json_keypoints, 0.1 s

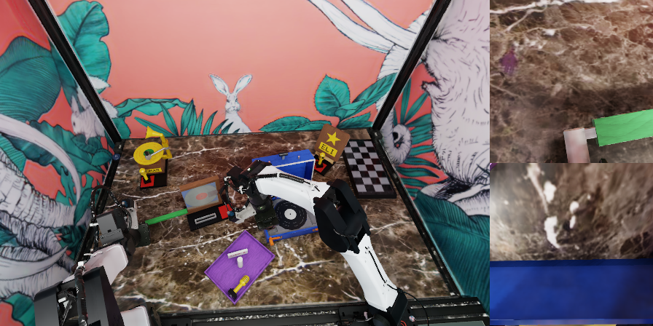R 316 -36 40, 6 -26 -97, 99 15 2, 82. L 293 386 37, 62 8 -78, 13 -99 0, 29. Camera -86 54 827, 63 -3 -78, -6 -100 -1
{"right": {"points": [309.3, -5.4, 156.0, 265.6, -43.9, 39.4, 366.5, -28.3, 41.1]}, "left": {"points": [218.5, 376.0, 130.1, 296.5, 361.6, 36.7, 289.9, 410.6, 36.8]}}

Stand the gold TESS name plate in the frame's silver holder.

{"right": {"points": [307.2, -5.4, 149.5, 261.5, -46.2, 34.2, 363.2, -29.6, 34.1]}, "left": {"points": [219.5, 377.3, 124.6, 296.4, 361.3, 30.6, 290.2, 410.7, 30.2]}}
